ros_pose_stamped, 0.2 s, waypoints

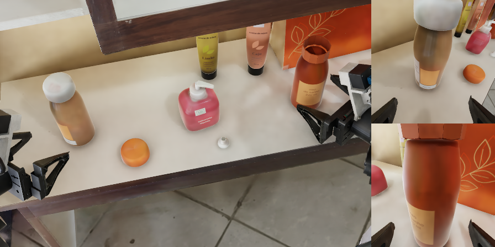R 369 -278 44, 87 47 -11, 48 -88 1, 91. L 378 226 66, 61 -72 -35, -73 -67 12, 91. Camera -114 33 759, 56 -7 -82, -22 -97 -7
right_pose: {position: {x: 0.3693, y: -0.2778, z: 0.0437}, orientation: {x: -0.722, y: -0.186, z: -0.647, w: 0.160}}
right_gripper: {position: 0.0909}
left_pose: {position: {x: 0.3778, y: 0.2256, z: 0.0657}, orientation: {x: 0.765, y: -0.297, z: 0.502, w: 0.273}}
left_gripper: {position: 0.0907}

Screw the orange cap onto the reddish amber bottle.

right_pose: {position: {x: 0.3851, y: -0.2694, z: 0.0373}, orientation: {x: -0.728, y: -0.169, z: -0.644, w: 0.162}}
right_gripper: {position: 0.0918}
left_pose: {position: {x: 0.3628, y: 0.2044, z: 0.0729}, orientation: {x: 0.807, y: -0.316, z: 0.455, w: 0.204}}
left_gripper: {position: 0.0918}
